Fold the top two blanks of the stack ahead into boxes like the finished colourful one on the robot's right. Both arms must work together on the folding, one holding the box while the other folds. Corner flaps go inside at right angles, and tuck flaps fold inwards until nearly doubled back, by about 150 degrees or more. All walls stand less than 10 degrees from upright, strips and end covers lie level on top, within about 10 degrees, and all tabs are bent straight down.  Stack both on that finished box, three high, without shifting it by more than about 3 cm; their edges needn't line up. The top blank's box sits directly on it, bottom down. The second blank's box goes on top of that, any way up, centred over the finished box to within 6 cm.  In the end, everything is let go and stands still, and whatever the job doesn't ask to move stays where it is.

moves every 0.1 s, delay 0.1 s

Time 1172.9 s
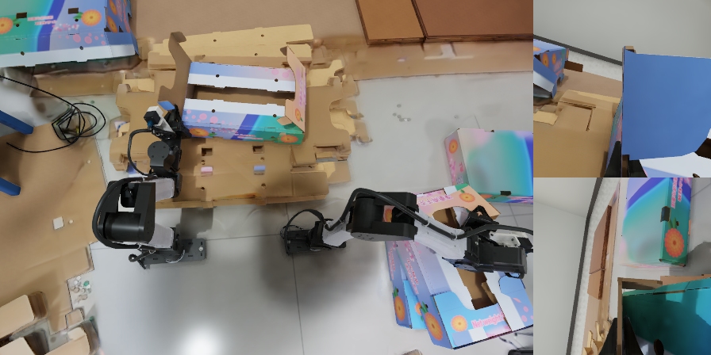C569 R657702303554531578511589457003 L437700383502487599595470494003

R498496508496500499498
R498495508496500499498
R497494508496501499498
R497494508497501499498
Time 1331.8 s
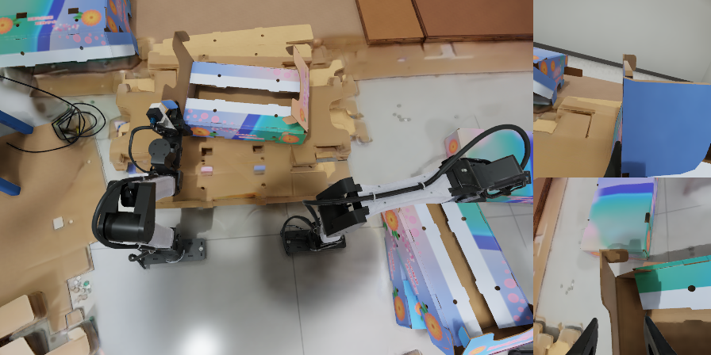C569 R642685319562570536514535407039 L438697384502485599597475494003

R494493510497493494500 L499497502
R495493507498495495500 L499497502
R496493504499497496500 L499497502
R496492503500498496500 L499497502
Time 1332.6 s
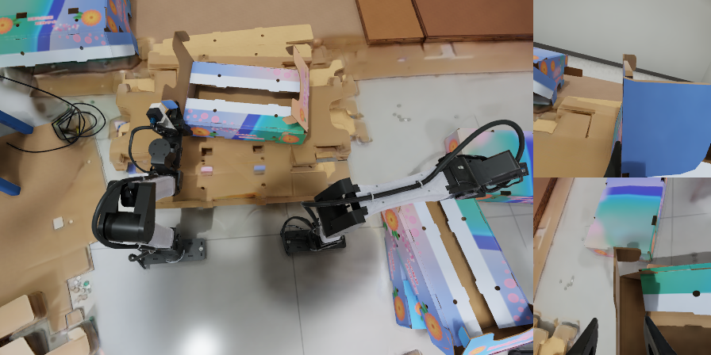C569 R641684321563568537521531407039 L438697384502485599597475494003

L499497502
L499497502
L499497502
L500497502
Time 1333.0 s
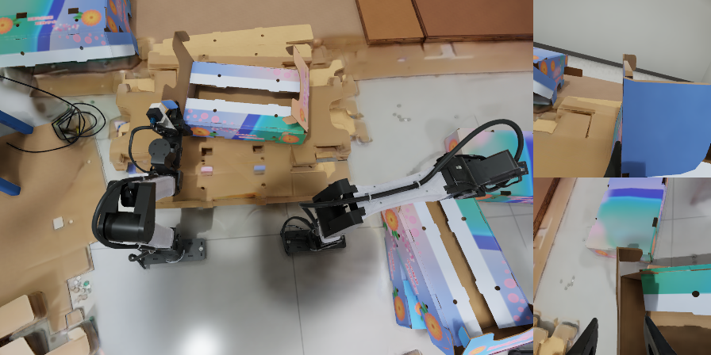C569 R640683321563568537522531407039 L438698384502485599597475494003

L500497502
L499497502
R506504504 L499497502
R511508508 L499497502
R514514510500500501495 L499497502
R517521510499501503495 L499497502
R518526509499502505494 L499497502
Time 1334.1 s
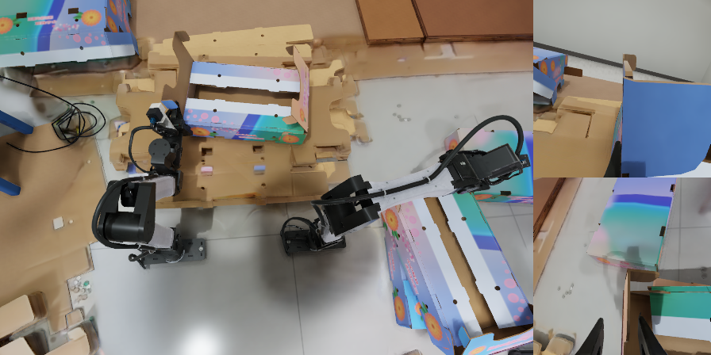C569 R648688328565565539525529408028 L438698384502485599597475494003

R507517502500502504500 L499497502
R504512500500502504486 L499497502
R504510500500502504486 L499497502
R504509500501502503494 L499497502
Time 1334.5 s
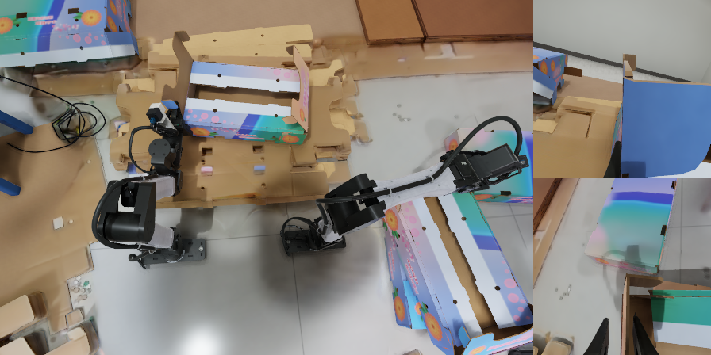C569 R650691328565566538525529408016 L438698384502485599597475494003

R503507500501501503500 L500497502
R502504500 L500497502
R501502500 L499497502
L499497502
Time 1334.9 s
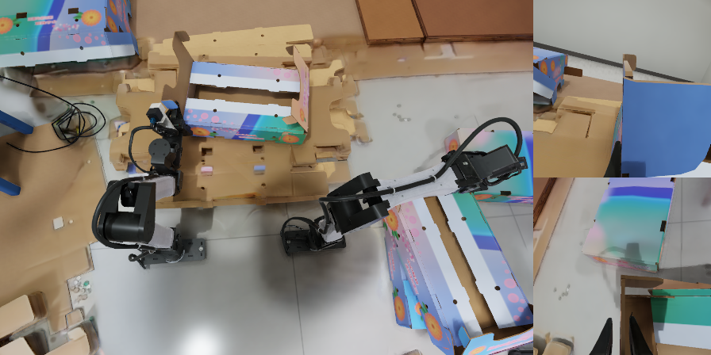C569 R650693329564568538523530407013 L438698384502485599597475494003

L499497502
R501498499 L499497502
L499497502
L500497502
R500498500500500499494 L500497502
R500498500500500499494 L499497502
L499497502
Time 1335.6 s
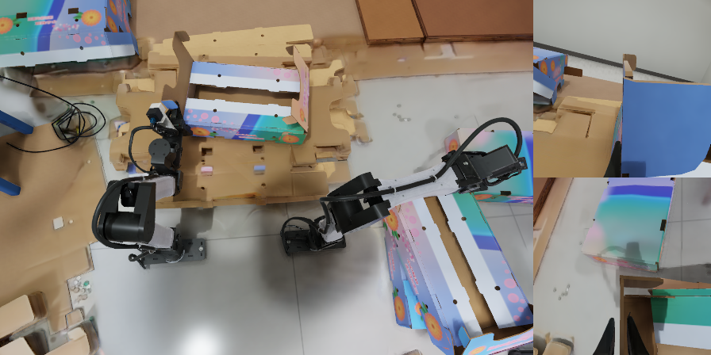C569 R651693329563568537522530407007 L438698384502485599597475494003

L499497502
L499497502
L499497502
L499497502
L499497502
L499497502
L499497502
L499497502
R500499500500500500495 L499497502
R500499500500500500495 L500497502
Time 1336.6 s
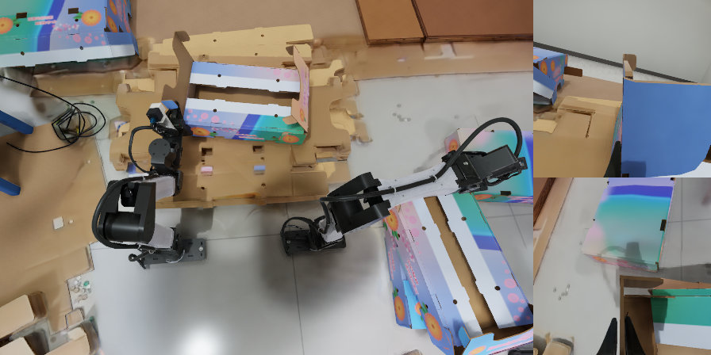C569 R651693329563568537522530407004 L438698384502485599597475494003

L500497502
L499497502
L499497502
L499497502
L499497502
R499498505495500498498 L499497502
R498497509489500497498 L499497502
R497497512485500496498 L499497502
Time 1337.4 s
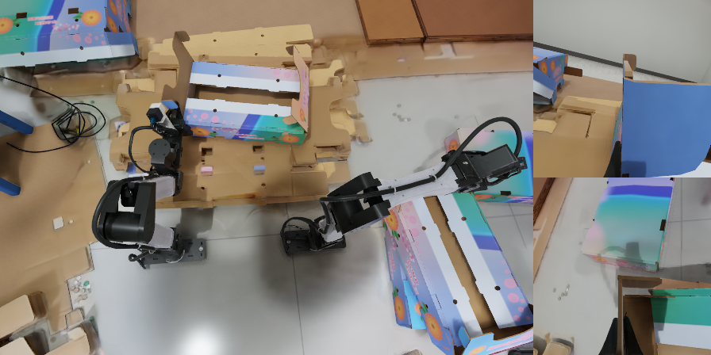C569 R650693329564568536522528407003 L438698384502486599597475494003

R498498512483501496498 L500497502
R500501511482501496498 L500497502
R501502511482502496498 L499497502
R501503511481502496498 L499497502
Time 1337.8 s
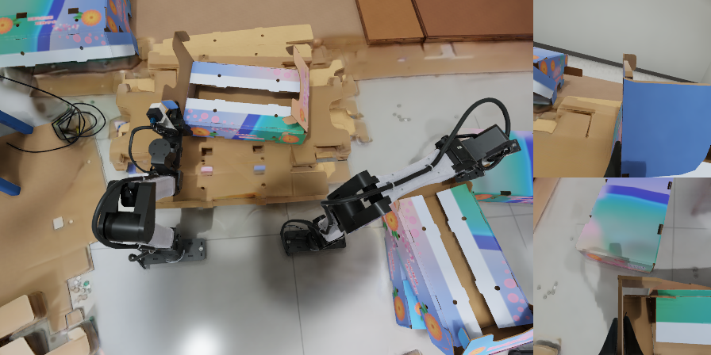C569 R648692334567570525524512404003 L438698384502486599597475494003

R501503512481501496498 L499497502
R501504511481501495498 L499497502
R500505511481501495498 L500496502
R500505512481501495498 L500496502
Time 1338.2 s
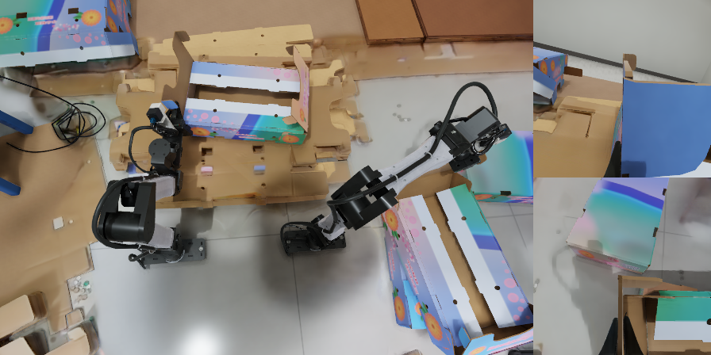C569 R647693339569571513524494403003 L438698384502486599597475494003

R500504512481501495498 L499496502
R501504512481501495498 L499497502
R501505512480501495498 L499496502
R501505511481501495498 L499497502
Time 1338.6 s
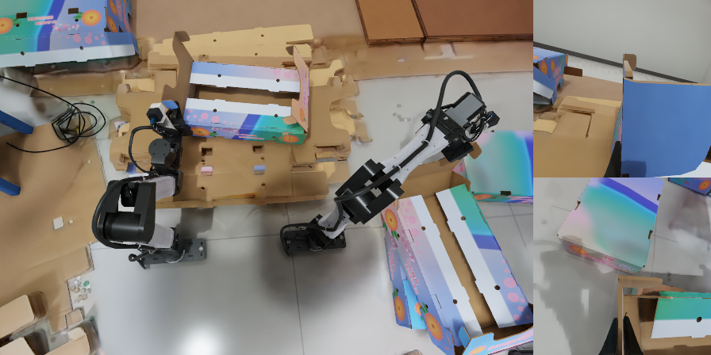C569 R646695343572569500524476406003 L438698384502486599597475494003

R501505509483501495498 L499497502
R501504507485501496498 L499497502
R502502503489501497498 L499496502
R502502503490501497498 L499497502
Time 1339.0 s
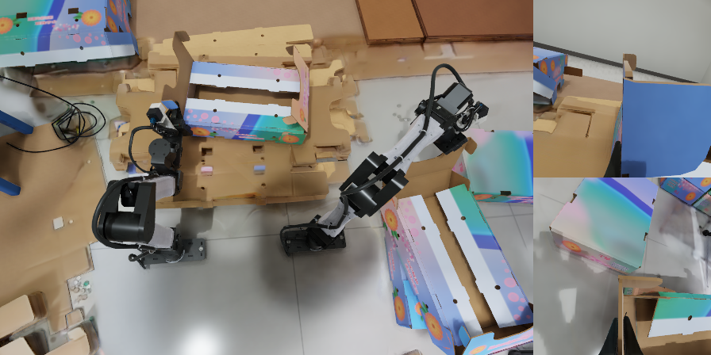C569 R646696347575566491522462410003 L438698384502486599597475494003

R502503504489501497498 L499497502
R501505506488500497498 L500496502
R501505506488500497498 L500496502
R502503503490500498498 L499496502
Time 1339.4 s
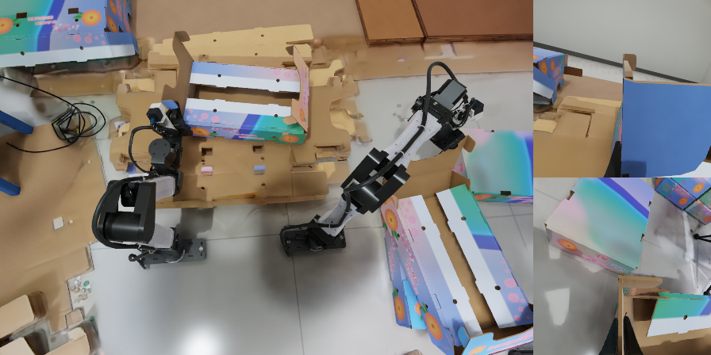C569 R645697349576563486521455413003 L438698384502486599597475494003

R502502501493500499498 L499496502
R502501500494500499514 L499496502
R502501500495500499505 L499496502
R502502500495500499500 L499496502
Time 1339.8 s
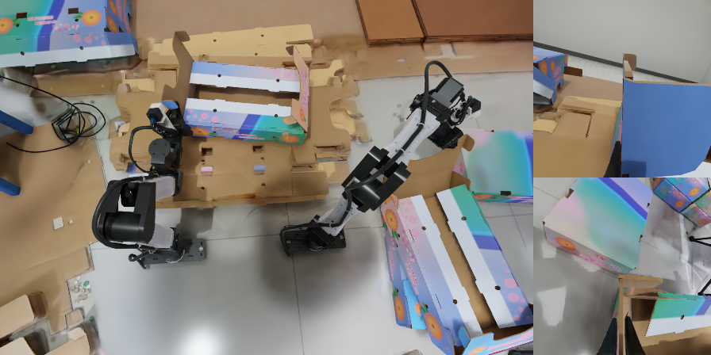C569 R645697349577562484521451415008 L438698384502486599597475494003

R502503501496501500500 L499496502
R501503501 L500496502
R500503500 L500496502
L499496502
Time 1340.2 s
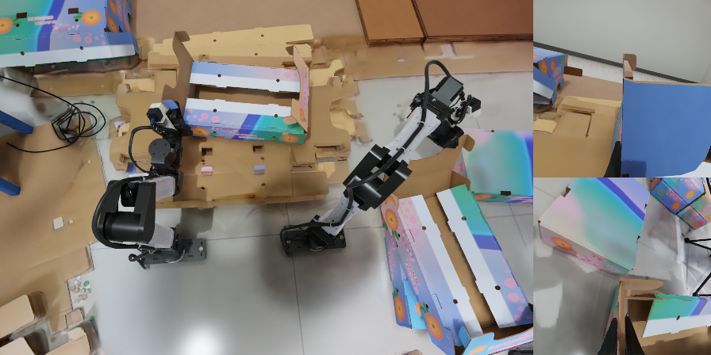C569 R646697349577561481520448417005 L438698384502486599597475494003

R499501500500500500507 L499496502
R499501500500500500507 L499496502
L499496502
L499496502
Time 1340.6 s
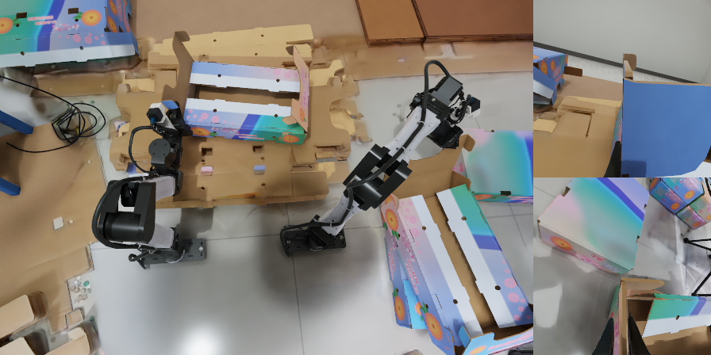C569 R646697349577560481520448417011 L438698384502486599597475494003

L499496502
L499496502
R500502499500500500508 L499496502
R500501499500500500508 L499496502
R500502499 L499496502
L499496502
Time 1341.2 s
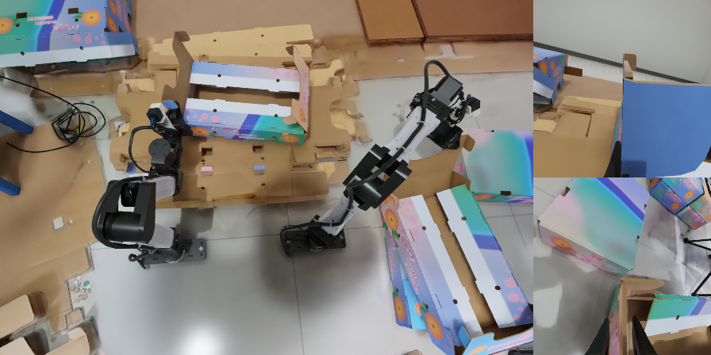C569 R646697349577560481520448417018 L438698384502486599597475494003

L499496502
L499496502
R500500500500500500509 L499496502
R500500500500500500509 L499496502
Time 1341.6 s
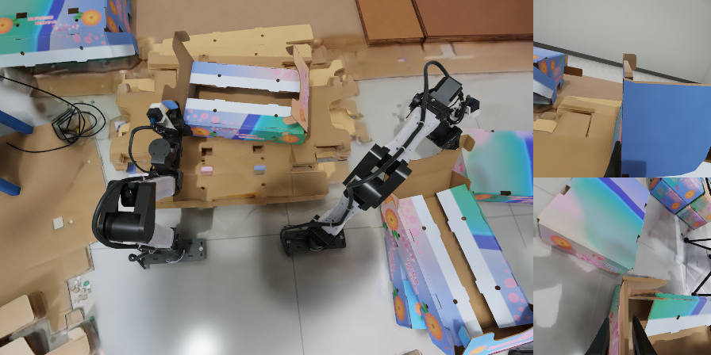C569 R646698349577560481520448417020 L438698384502486599597475494003

R500499500501500500505 L499496502
L499496502
L499496502
L499496502
L499496502
L499496502
L499496502
L499496502
L499496502
L498496502
L498496502
L499496502
L499496502
L499496502
L499496502
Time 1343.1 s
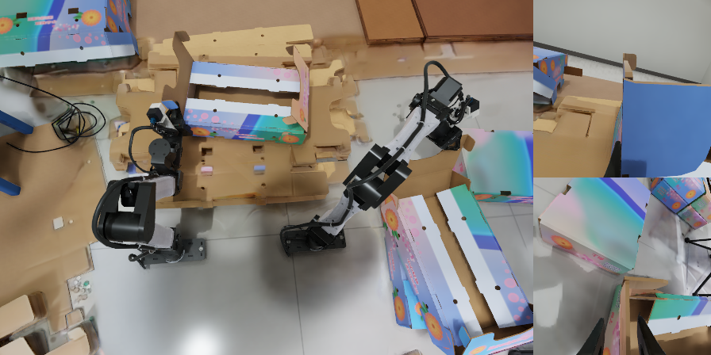C569 R646698349577561481521448417027 L438698384502486599597475494003

L500496502
L500496502
R488490502 L499496502
R476481505 L499496502
R467471508 L499496502
R468459511503501495500 L499496502
R479460497505505497500 L499496502
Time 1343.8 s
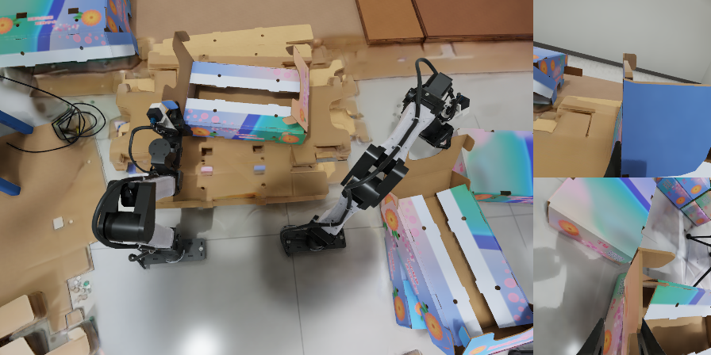C569 R637697351574564480525446420027 L438698384502486599597475494003

R489466482505509499500 L499496502
R501477469505513502508 L499496502
R510485462505514504508 L499496502
R510490473504510503500 L499496502
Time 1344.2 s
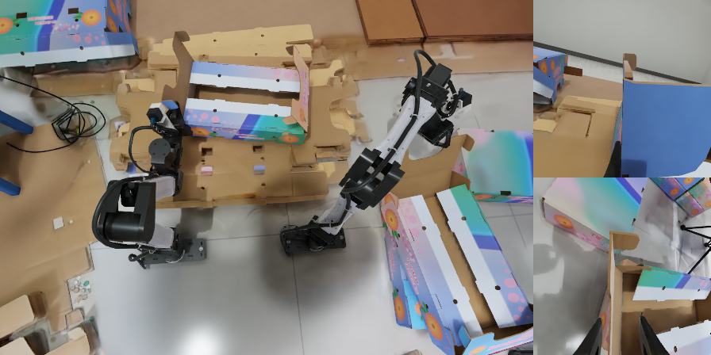C569 R633689345570566475520447417033 L438698384502486599597475494003

R510494474503509505505 L499496502
R510497469503510507505 L499496502
R509499478502507506500 L499496502
R511509477501508507513 L499496502
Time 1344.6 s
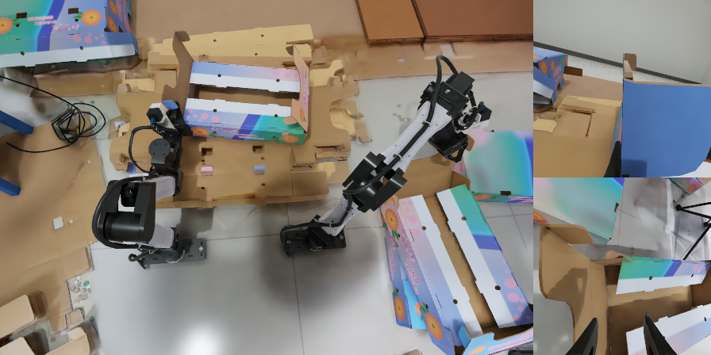C569 R636687334563571469512451414039 L438698384502486599597475494003

R511518476501509509513 L498496502
R513528473500511512523 L498496502
R514534472500512513517 L499496502
R509527484500508510508 L500496502
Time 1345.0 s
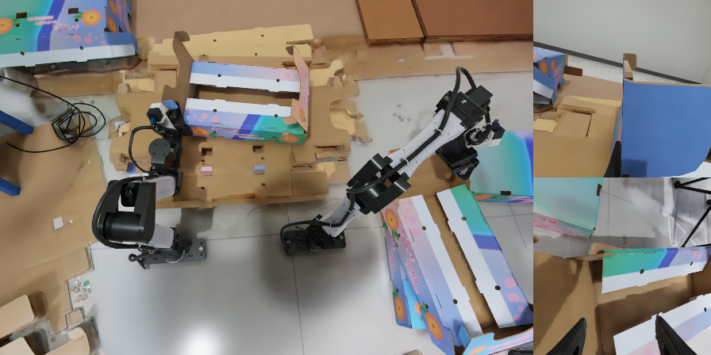C569 R639691325554576464506453412064 L438698384502486599597475494003

R507526486500507509516 L500496502
R506526486499506509516 L499496502
R507528483498507510508 L498496502
R505526487498505509500 L499496502
